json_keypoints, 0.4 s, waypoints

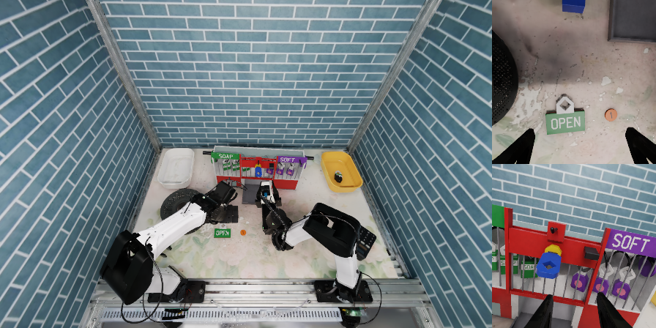R 361 -37 182, 99 1 13, -2 -98 21, 43. L 256 142 104, 33 -14 -93, -3 -99 14, 91. Camera -126 60 893, 64 -1 -77, 0 -100 1
{"right": {"points": [242.1, -37.4, 166.6, 361.8, -5.7, 175.6, 360.4, -67.6, 188.6]}, "left": {"points": [215.7, 158.2, 215.9, 254.4, 86.6, 111.6, 257.3, 196.7, 96.4]}}

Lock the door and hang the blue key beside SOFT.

{"right": {"points": [241.5, -2.0, 167.6, 362.9, 20.8, 179.8, 357.7, -42.6, 183.1]}, "left": {"points": [217.0, 187.8, 210.5, 235.5, 114.5, 101.6, 240.0, 225.7, 85.7]}}
